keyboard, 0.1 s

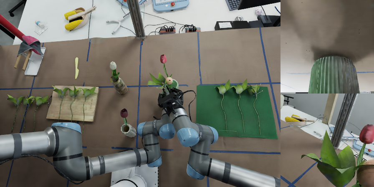R 2 872 329, -25 45 86, 87 -28 40, 20. L 35 1027 372, 12 50 86, -99 1 13, 72. Camera 1093, -14 93 33, 99 15 0

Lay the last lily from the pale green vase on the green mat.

R> a1 f1 w2 x1 L> x41
